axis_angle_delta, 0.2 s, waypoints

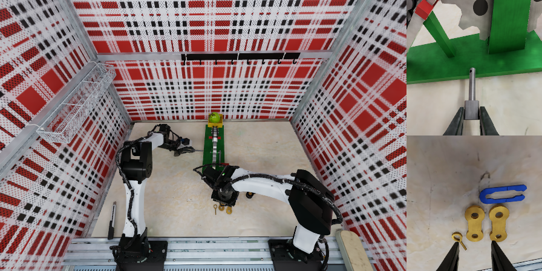R 185 -34 46, -1 -1 -100, -35 -93 1, 36. L 474 128 47, 6 -87 -48, -97 7 -25, 18. Camera -50 52 806, 64 0 -77, -1 -100 -1

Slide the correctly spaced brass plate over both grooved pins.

right position: 0.1 0.1 -1.1; rotation: 0.96 -0.27 0.01 0.6; gripper: 2.7
left gripper: 0.3
